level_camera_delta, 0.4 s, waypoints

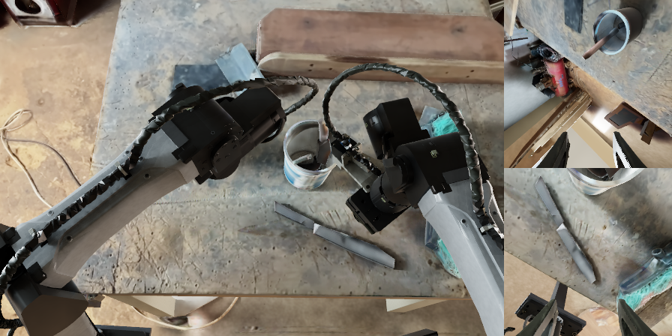R 201 677 227, -1 99 12, 79 -7 61, 58. L -117 598 320, -41 73 54, 15 64 -75, 42. Camera 864, 0 92 40, 100 0 0

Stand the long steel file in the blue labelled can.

R450584500481457485501 L412478485502455443501
